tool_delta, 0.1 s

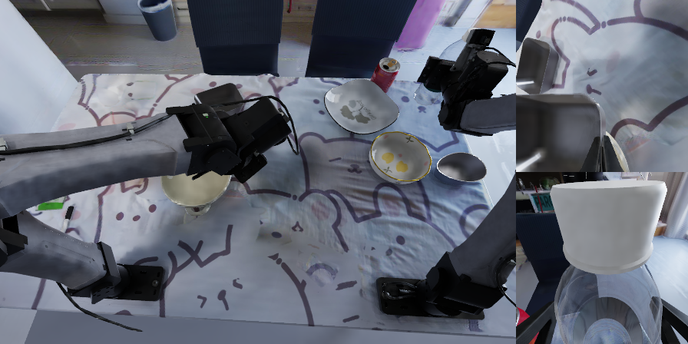R 494 485 571, 30 20 93, 95 0 -30, 92. L -44 484 302, 5 83 56, 63 40 -66, 3. Camera 617, -2 89 46, 100 3 0

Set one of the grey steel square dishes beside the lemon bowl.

R500500500500500500501 L577556490485523526497
